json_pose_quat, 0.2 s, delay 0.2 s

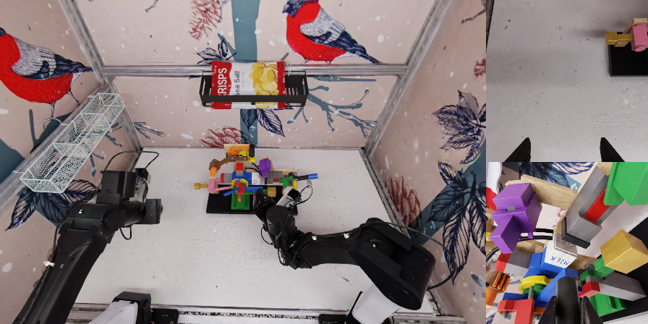R 349 -39 151, 94 29 -18, -1 -49 -87, 21. L 250 295 216, 60 1 -80, 1 -100 0, 59. Camera -120 -6 802, 70 4 -72, 3 -100 -2
{"right": {"position": [0.349, -0.039, 0.151], "rotation": [0.410, -0.709, 0.294, -0.493], "gripper": 0.021}, "left": {"position": [0.250, 0.295, 0.216], "rotation": [0.001, -0.949, -0.004, -0.316], "gripper": 0.059}}

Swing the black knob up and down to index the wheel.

{"right": {"position": [0.348, -0.036, 0.159], "rotation": [0.349, -0.745, 0.253, -0.509], "gripper": 0.020}, "left": {"position": [0.249, 0.294, 0.218], "rotation": [0.001, -0.948, -0.002, -0.318], "gripper": 0.060}}
